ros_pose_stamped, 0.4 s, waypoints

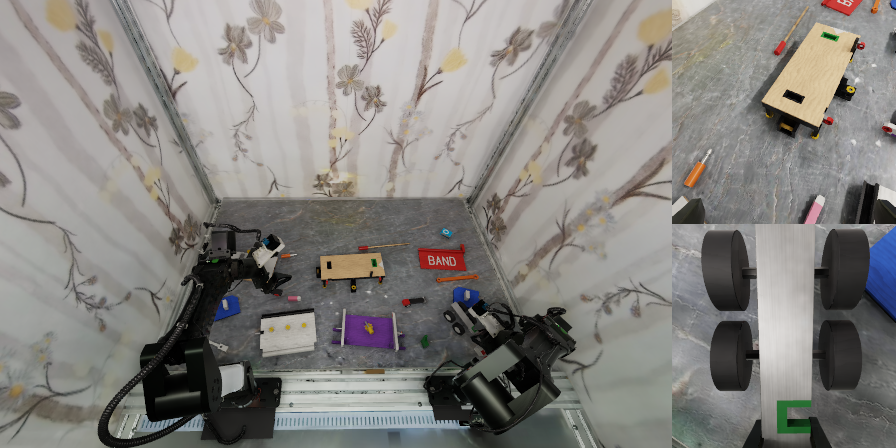R 130 -370 59, 40 27 -88, 54 -84 -2, 23. L 304 217 177, 41 -70 -58, -86 -51 0, 94. Camera -127 63 893, 64 -2 -77, -1 -100 1
right_pose: {position: {x: 0.1303, y: -0.3703, z: 0.0586}, orientation: {x: -0.930, y: -0.271, z: -0.237, w: 0.077}}
right_gripper: {position: 0.0234}
left_pose: {position: {x: 0.3041, y: 0.2168, z: 0.1769}, orientation: {x: 0.773, y: -0.438, z: 0.398, w: 0.228}}
left_gripper: {position: 0.0944}

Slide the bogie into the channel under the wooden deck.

right_pose: {position: {x: 0.1355, y: -0.3724, z: 0.0638}, orientation: {x: -0.928, y: -0.277, z: -0.238, w: 0.072}}
right_gripper: {position: 0.0095}
left_pose: {position: {x: 0.3041, y: 0.2170, z: 0.1770}, orientation: {x: 0.773, y: -0.439, z: 0.398, w: 0.228}}
